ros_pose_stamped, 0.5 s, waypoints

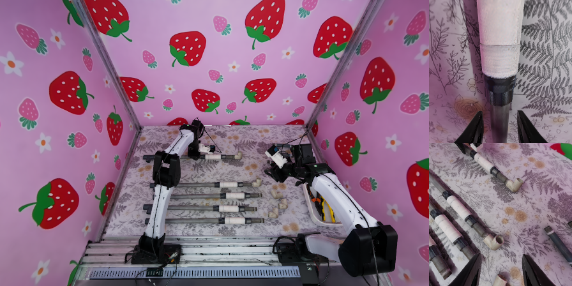R 309 -200 173, 50 48 -72, 69 -72 -1, 48. L 493 168 28, 10 1 -100, -99 2 -10, 38. Camera -133 45 894, 64 1 -77, -1 -100 -2
right_pose: {position: {x: 0.3092, y: -0.1998, z: 0.1729}, orientation: {x: -0.861, y: -0.345, z: -0.346, w: 0.142}}
right_gripper: {position: 0.0481}
left_pose: {position: {x: 0.4930, y: 0.1678, z: 0.0280}, orientation: {x: -0.701, y: 0.711, z: -0.032, w: 0.038}}
left_gripper: {position: 0.0380}

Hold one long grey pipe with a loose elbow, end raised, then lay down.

right_pose: {position: {x: 0.3092, y: -0.1998, z: 0.1729}, orientation: {x: -0.861, y: -0.345, z: -0.345, w: 0.141}}
right_gripper: {position: 0.0475}
left_pose: {position: {x: 0.4959, y: 0.1689, z: 0.0002}, orientation: {x: -0.703, y: 0.709, z: -0.033, w: 0.039}}
left_gripper: {position: 0.0374}
